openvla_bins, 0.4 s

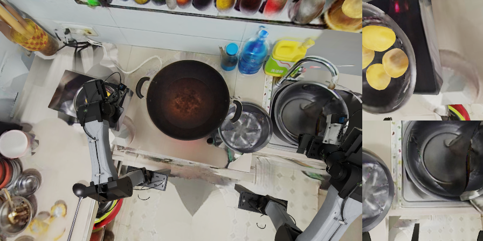R 448 64 690, 19 -31 93, 97 18 -14, 92. L -292 -47 874, -16 -7 99, 85 50 17, 45. Camera 1042, -10 -20 -98

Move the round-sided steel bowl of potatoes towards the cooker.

128 128 128 128 128 128 255 118 128 148 124 123 135 122
